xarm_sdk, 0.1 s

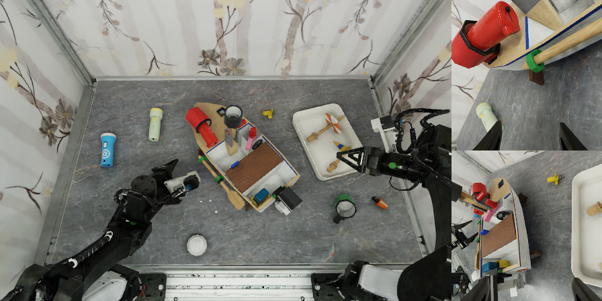R 312 -289 205, 49 70 -52, 33 -70 -64, 78. L 314 176 99, 80 -41 -44, -59 -40 -70, 59. Camera 2 36 858, 45 0 -89, 0 -100 0
right.set_servo_cartesian([311.9, -289.3, 204.8, -129.2, -34.8, -10.0])
right.set_gripper_position(651)
left.set_servo_cartesian([314.3, 176.1, 98.6, -122.2, -34.0, -97.5])
left.set_gripper_position(496)

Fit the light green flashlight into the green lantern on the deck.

right.set_servo_cartesian([282.8, -308.9, 190.1, -131.1, -23.4, -18.2])
right.set_gripper_position(661)
left.set_servo_cartesian([336.8, 197.7, 95.1, -127.5, -43.0, -82.8])
left.set_gripper_position(504)
